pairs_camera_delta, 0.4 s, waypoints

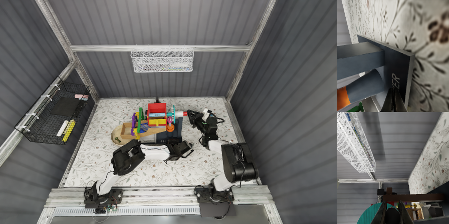R 132 1 872, -54 -64 55, 1 65 76, 16. L 36 204 959, 0 -23 97, 2 97 23, 0. Camera 894, -1 -63 -78

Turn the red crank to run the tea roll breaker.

R: position x=+0 y=+3 z=+1 rotation rx=+1.5 ry=+0.3 rz=+0.6 grip=-16 | L: position x=-2 y=+8 z=+6 rotation rx=-2.6 ry=-0.5 rz=+1.0
